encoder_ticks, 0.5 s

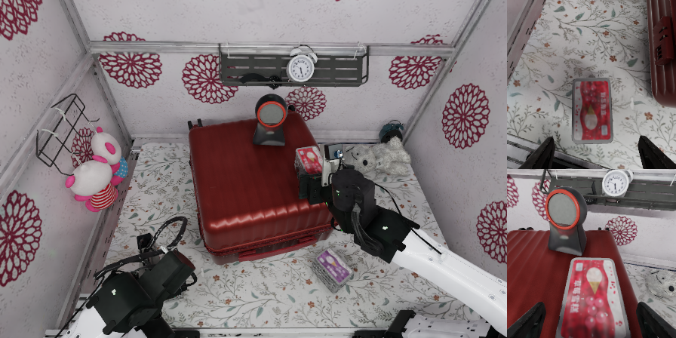R joints 44 71 63 -11 30 10, 334 -90 331, 94 21 -26, 22 -98 1, 88. L joints -43 34 42 -80 -30 -56, 131 295 159, 56 18 -81, 31 -95 0, 78. Camera -121 77 879, 64 -2 -77, -1 -100 1
2552,2860,2770,1924,2393,2160,88,1555,2439,2530,1138,1707,1406,78

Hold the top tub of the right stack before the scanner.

2552,2860,2769,1925,2393,2158,88,1557,2443,2541,1131,1704,1408,80
